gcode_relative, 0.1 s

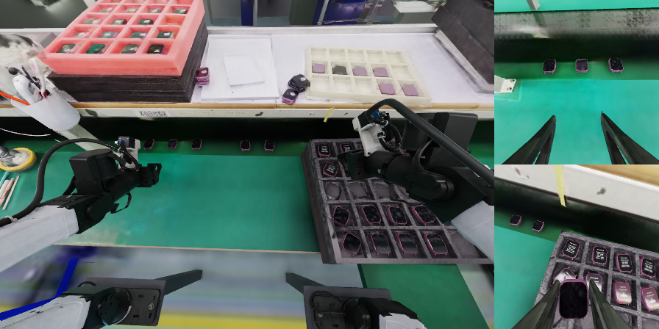R 365 -298 176, 67 11 -73, 24 -97 8, 39. L 372 305 79, 75 1 -66, 2 -100 0, 60. Camera 119 -40 565, 48 3 -88, 3 -100 -2

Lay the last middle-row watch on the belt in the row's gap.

T1 G91 G1 X2.8 Y14.3 Z-0.3 A0.3 B-0.6 C-0.5 S33.6
T2 G91 G1 X0.0 Y0.0 Z0.0 A0.0 B0.0 C0.0 S59.9
